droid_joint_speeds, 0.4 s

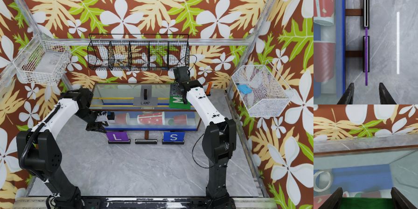R joints 17 116 112 -45 14 17, 530 -189 224, 67 -5 -74, -9 -100 -1, 73. L joints -4 103 88 -73 25 87, 331 208 158, -1 -44 -90, -100 2 0, 34. Camera -118 -54 895, 63 0 -77, -1 -100 0

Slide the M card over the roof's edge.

[0.05, -0.23, -0.32, 0.09, 0.02, 0.03, 0.19, 0.00, 0.00, 0.00, 0.00, 0.00, 0.00, 0.63]
